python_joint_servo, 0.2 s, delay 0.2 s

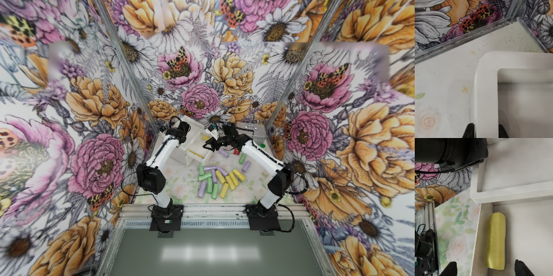R joints 36 99 95 -34 -39 0, 321 56 309, 14 87 -48, 86 -35 -38, 52. L joints -17 98 97 -69 -44 -71, 388 309 263, 44 59 -68, 86 -50 12, 17. Camera -128 55 901, 65 -1 -76, -1 -100 1
right.servo_j([0.621, 1.723, 1.663, -0.596, -0.677, 0.001])
right.gripper.move(0.052)
left.servo_j([-0.297, 1.705, 1.688, -1.204, -0.773, -1.237])
left.gripper.move(0.017)

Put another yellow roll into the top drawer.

right.servo_j([0.443, 1.348, 1.260, -0.835, -0.541, -0.213])
right.gripper.move(0.053)
left.gripper.move(0.003)
